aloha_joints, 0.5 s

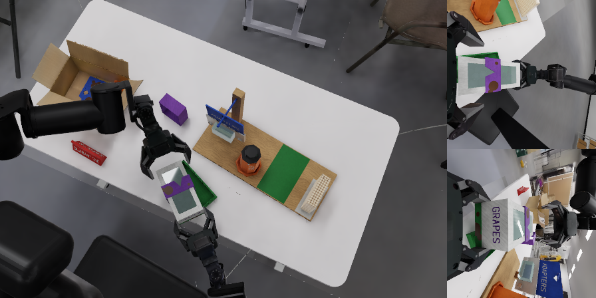R joints 9 -46 41 -88 -26 -27 16, 320 -127 62, 57 78 -26, 81 -59 0, 81. L joints -56 26 -74 -77 14 3 -75, 387 -35 158, -41 -57 -71, -81 59 0, 102. Camera 188 -314 1340, 27 15 -95, 49 -87 0
[-0.983, 0.449, -1.297, -1.348, 0.241, 0.055, -1.302, 0.96, 0.154, -0.799, 0.724, -1.535, -0.453, -0.475, 0.276, 0.76]

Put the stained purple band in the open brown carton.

[-0.936, 0.398, -1.332, -1.330, 0.204, 0.073, -1.232, 0.96, 0.154, -0.799, 0.724, -1.536, -0.453, -0.475, 0.275, 0.38]
